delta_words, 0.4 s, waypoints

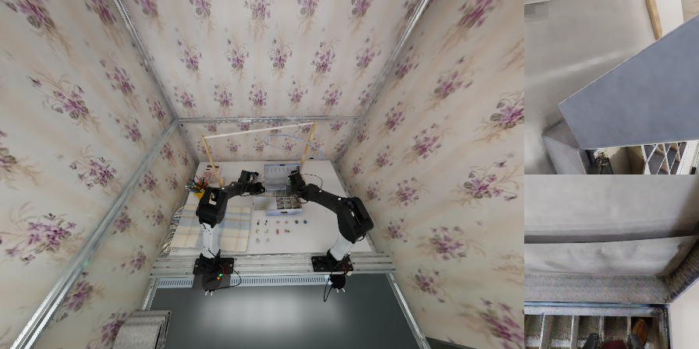R 194 792 542, -4 77 64, 100 0 6, 19. L 18 820 544, 78 58 24, 63 -74 -24, 0. Camera 886, 0 77 64, 100 0 0

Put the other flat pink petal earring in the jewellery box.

R right 2 down 17 near 1 tipaway 0 close 5 L left 2 down 11 near 3 tipnear 2 tipleft 1
